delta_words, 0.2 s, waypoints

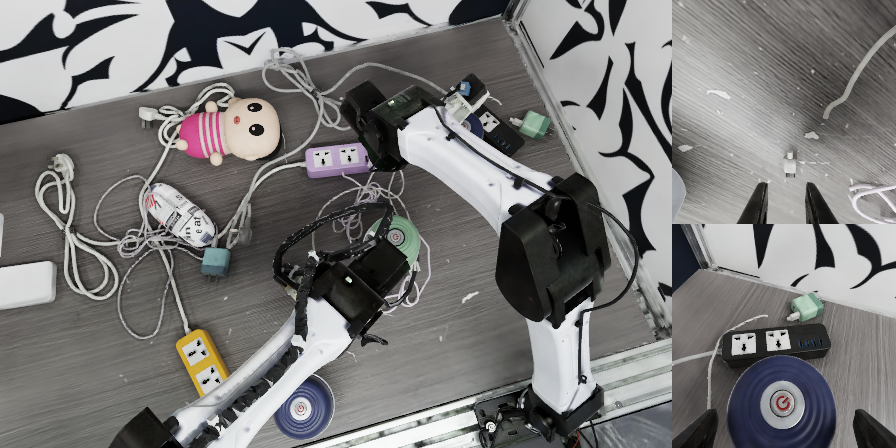R 206 653 378, 71 54 46, 57 -3 -82, 88. L 10 725 68, -2 100 -1, 59 2 80, 25. Camera 772, 1 95 31, 100 -1 0

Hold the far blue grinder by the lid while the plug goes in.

R right 5 down 6 away 6 tipaway 1 open 1 L right 4 down 21 cw 1 tipright 1 open 1
